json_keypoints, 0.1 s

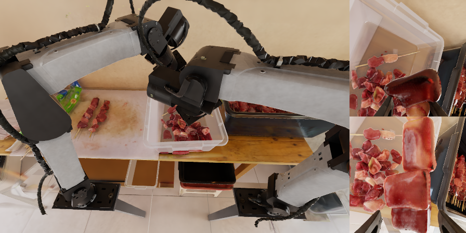R 230 -72 231, 62 -20 -76, 35 -80 49, 71. L 380 8 245, 53 -24 -81, 37 -79 48, 42. Camera -75 -7 562, 62 3 -78, 4 -100 -1
{"right": {"points": [156.0, -48.1, 322.0, 213.9, -35.7, 208.0, 245.9, -108.6, 253.1]}, "left": {"points": [315.6, 36.7, 342.3, 391.4, -16.6, 259.9, 368.1, 33.0, 230.0]}}

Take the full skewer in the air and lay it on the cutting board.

{"right": {"points": [142.8, -49.8, 332.1, 197.6, -43.4, 215.5, 230.3, -116.9, 265.2]}, "left": {"points": [327.4, 46.1, 334.6, 391.5, 7.3, 240.3, 385.0, 23.9, 231.2]}}
